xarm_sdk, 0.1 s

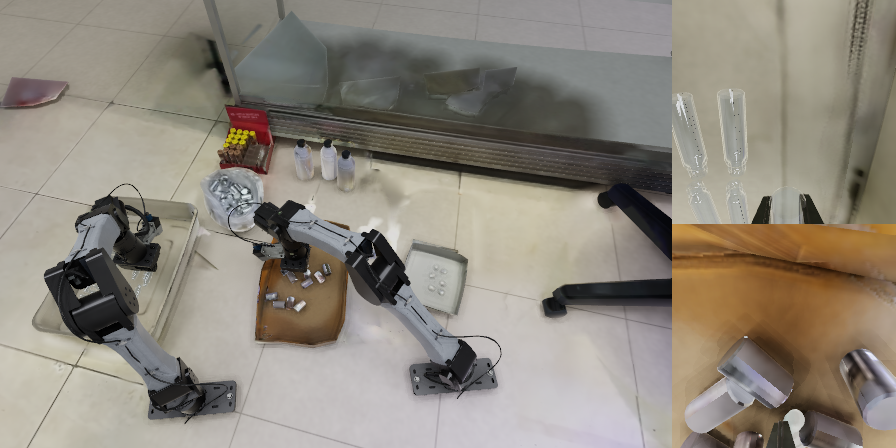R 323 49 26, -1 -1 -100, 98 -18 0, 0. L 334 446 66, 2 0 -100, -19 -98 -1, 16. Camera -143 -40 989, 52 -2 -85, -8 -100 -2
right.set_servo_cartesian([322.7, 48.7, 25.9, -179.8, 0.5, 79.8])
right.set_gripper_position(0)
left.set_servo_cartesian([334.5, 446.4, 65.9, -179.6, -1.2, -11.1])
left.set_gripper_position(147)

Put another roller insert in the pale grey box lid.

right.set_servo_cartesian([323.7, 46.0, 23.9, -179.2, 0.5, 78.7])
right.set_gripper_position(369)
left.set_servo_cartesian([332.4, 445.5, 37.1, -179.8, -0.9, -11.2])
left.set_gripper_position(79)
